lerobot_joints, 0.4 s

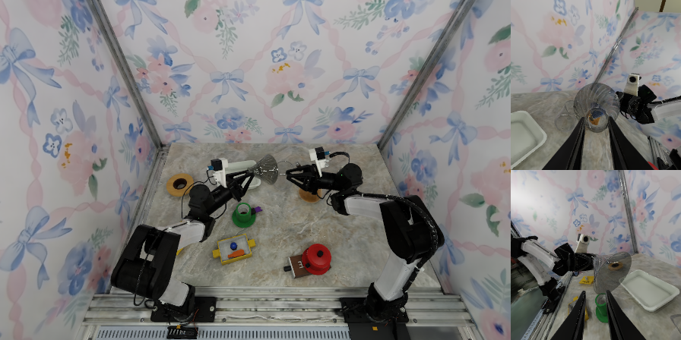R joints 17 105 54 69 -67 36, 360 -38 255, 9 99 11, 94 -5 -34, 28. L joints -16 86 32 64 33 -34, 363 105 252, 64 -76 14, -71 -51 49, 30. Camera -120 83 879, 63 0 -78, 0 -100 1
{"right_j1.pos": 16.6, "right_j2.pos": 105.5, "right_j3.pos": 53.6, "right_j4.pos": 69.5, "right_j5.pos": -67.4, "right_j6.pos": 35.6, "right_grip.pos": 30, "left_j1.pos": -15.8, "left_j2.pos": 85.7, "left_j3.pos": 31.6, "left_j4.pos": 64.2, "left_j5.pos": 33.3, "left_j6.pos": -34.3, "left_grip.pos": 33}

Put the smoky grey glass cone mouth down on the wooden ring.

{"right_j1.pos": 12.8, "right_j2.pos": 98.1, "right_j3.pos": 46.9, "right_j4.pos": 73.4, "right_j5.pos": -73.3, "right_j6.pos": 40.8, "right_grip.pos": 30, "left_j1.pos": -4.0, "left_j2.pos": 78.2, "left_j3.pos": 39.8, "left_j4.pos": 32.9, "left_j5.pos": 43.0, "left_j6.pos": -22.7, "left_grip.pos": 0}
